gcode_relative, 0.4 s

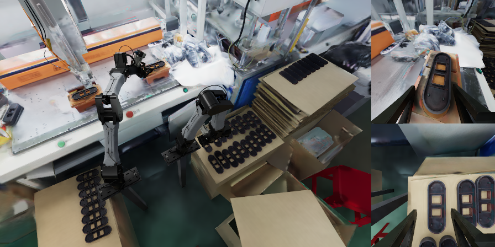R 39 -373 118, 38 2 -93, 0 -100 -2, 65. L 520 -241 419, 22 -90 -38, -97 -24 0, 72. Camera -392 20 1184, 47 -28 -84, -51 -86 0

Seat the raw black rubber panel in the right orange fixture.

T1 G91 G1 X-0.7 Y0.1 Z-0.2 A0.0 B0.0 C0.0 S64.8
T2 G91 G1 X0.7 Y0.0 Z1.0 A0.0 B0.0 C0.0 S70.9
